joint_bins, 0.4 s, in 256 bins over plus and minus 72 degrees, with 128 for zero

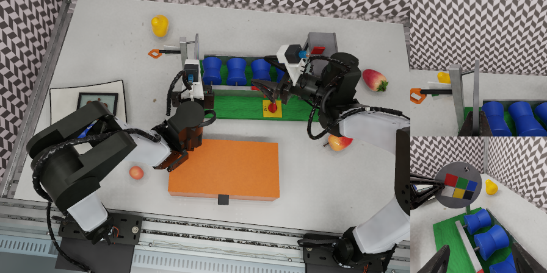R joints 15 106 50 38 -49 -15, 407 -61 155, 40 89 -20, 91 -41 1, 70. L joints -44 103 32 67 -47 -3, 383 106 166, 100 4 -5, 5 -100 2, 5. Camera -11 50 799, 33 2 -94, 10 -99 1

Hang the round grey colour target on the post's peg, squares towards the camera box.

128 128 128 128 128 128 194 128 128 127 129 128 128 0
